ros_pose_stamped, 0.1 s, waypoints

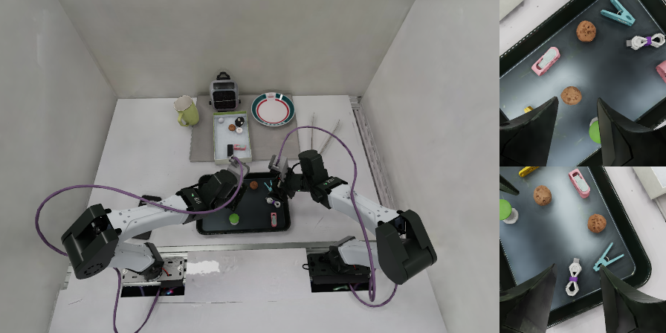R 246 -99 110, 32 77 -55, 92 -38 -1, 47. L 228 34 110, 60 -46 -66, -61 -79 0, 41. Camera -160 4 969, 50 -2 -87, -3 -100 1
right_pose: {position: {x: 0.2462, y: -0.0990, z: 0.1097}, orientation: {x: -0.733, y: -0.486, z: -0.393, w: 0.267}}
right_gripper: {position: 0.0467}
left_pose: {position: {x: 0.2280, y: 0.0342, z: 0.1096}, orientation: {x: 0.861, y: -0.296, z: 0.393, w: 0.133}}
left_gripper: {position: 0.0405}

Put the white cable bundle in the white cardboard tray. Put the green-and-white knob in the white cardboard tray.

right_pose: {position: {x: 0.2405, y: -0.1060, z: 0.0966}, orientation: {x: -0.737, y: -0.479, z: -0.399, w: 0.263}}
right_gripper: {position: 0.0470}
left_pose: {position: {x: 0.1915, y: 0.0434, z: 0.0995}, orientation: {x: 0.875, y: -0.244, z: 0.405, w: 0.108}}
left_gripper: {position: 0.0396}
